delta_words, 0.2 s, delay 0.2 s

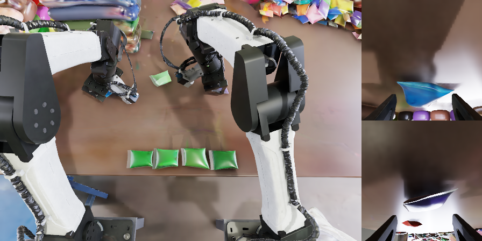R 128 529 385, 43 90 2, -3 0 100, 72. L -256 545 372, -38 91 17, -41 0 -91, 72. Camera 565, 0 91 42, 100 0 0

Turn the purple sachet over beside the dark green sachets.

R left 2 down 29 tipnear 1 tipright 2 open 1 L right 2 down 14 away 1 cw 2 tipleft 1 open 1
